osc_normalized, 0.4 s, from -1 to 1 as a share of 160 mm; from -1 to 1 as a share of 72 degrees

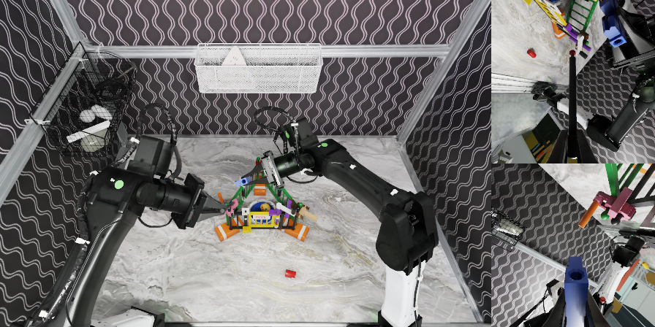R 337 58 253, -17 92 -36, -75 -36 -55, 16. L 206 119 329, 15 -77 -62, 64 -40 65, 11. Camera -125 56 891, 63 1 -78, 0 -100 -1

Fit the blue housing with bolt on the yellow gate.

[0.000, 0.000, 0.000, 0.000, 0.000, 0.000, 0.98, 0.115, -0.051, 0.085, -0.004, 0.008, 0.006, 0.99]
